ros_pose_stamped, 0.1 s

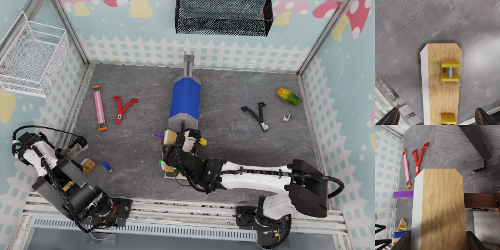R 190 57 157, 65 52 -55, 1 -73 -68, 56. L 130 441 67, 14 -5 -99, -53 -85 -3, 77. Camera -145 -12 944, 49 2 -87, 6 -100 1
right_pose: {position: {x: 0.1900, y: 0.0565, z: 0.1573}, orientation: {x: -0.871, y: 0.124, z: -0.326, w: 0.345}}
right_gripper: {position: 0.0558}
left_pose: {position: {x: 0.1299, y: 0.4413, z: 0.0671}, orientation: {x: 0.958, y: -0.276, z: 0.074, w: 0.005}}
left_gripper: {position: 0.0774}

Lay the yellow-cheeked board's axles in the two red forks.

right_gripper: {position: 0.0150}
left_pose: {position: {x: 0.1212, y: 0.4435, z: 0.0658}, orientation: {x: 0.960, y: -0.274, z: 0.057, w: 0.009}}
left_gripper: {position: 0.0773}
